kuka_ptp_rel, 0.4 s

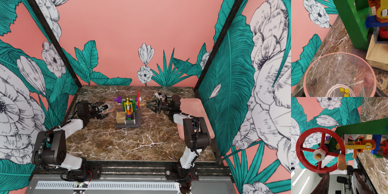R joints 9 103 52 49 -76 88, 368 -86 219, 10 99 0, -1 0 -100, 38. L joints 2 86 41 12 37 59, 395 217 133, 69 -58 -44, -72 -44 -54, 79. Camera -122 -60 910, 63 -1 -78, 1 -100 2

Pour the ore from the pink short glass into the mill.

R: GRIP(38.2)
L: PTP_REL {A1 -4.58, A2 -0.12, A3 0.43, A4 1.35, A5 -4.82, A6 2.06}
L: GRIP(72.1)
